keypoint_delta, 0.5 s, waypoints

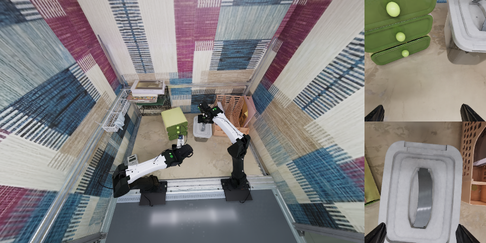R 174 686 562, 4 88 48, 100 -1 -7, 73. L -17 727 354, 12 62 78, 99 -6 -10, 82. Camera 925, -2 78 63, 100 2 0

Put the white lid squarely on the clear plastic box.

R497500499502500501502500499 L500500500504500500495501501
